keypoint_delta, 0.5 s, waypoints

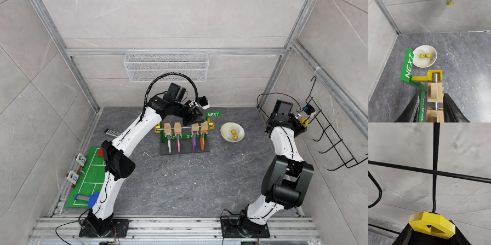R 538 629 499, 90 37 22, 24 0 -97, 44. L 78 609 536, 80 58 16, 10 14 -99, 32. Camera 890, 0 77 64, 100 0 0

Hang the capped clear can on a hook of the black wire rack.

R513521505513498453491498539 L500500500500499504501500495
